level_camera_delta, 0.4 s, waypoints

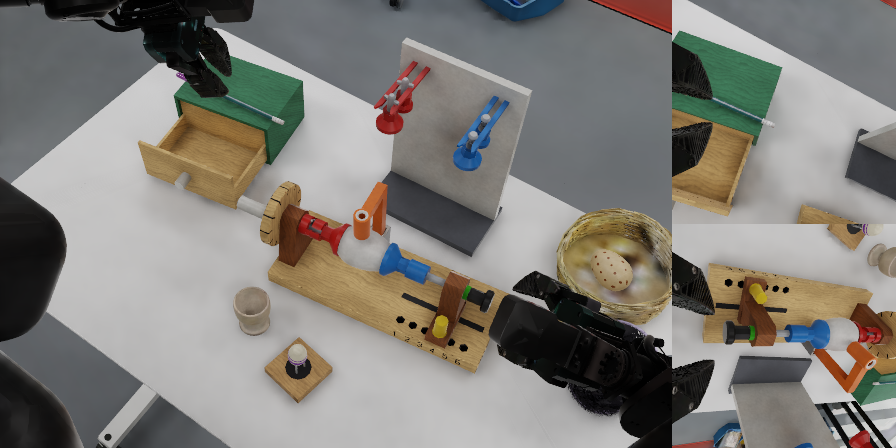R 211 826 472, -28 67 69, 39 -57 72, 43. L -162 792 827, 31 91 27, -10 32 -94, 22. Camera 967, 0 81 59, 100 0 0

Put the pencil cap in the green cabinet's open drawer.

R500500500500500500501 L432534577498539531499
